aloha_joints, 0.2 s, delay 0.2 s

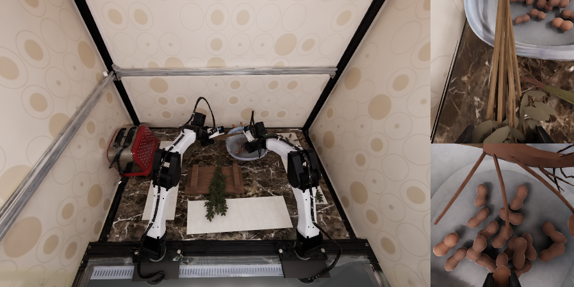R joints 17 130 100 -28 -2 -11, 541 -147 59, 51 18 -84, 43 -90 6, 12. L joints -20 136 118 -35 19 59, 560 76 112, 44 -47 -76, -90 -23 -38, 52. Camera -127 67 896, 64 -1 -77, -1 -100 0
[-0.343, 2.368, 2.064, -0.619, 0.329, 1.033, 0.54, 0.289, 2.267, 1.753, -0.495, -0.041, -0.191, 0.13]

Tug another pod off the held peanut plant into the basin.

[-0.343, 2.368, 2.064, -0.619, 0.330, 1.033, 0.13, 0.285, 2.198, 1.809, -0.610, -0.055, -0.319, 0.36]
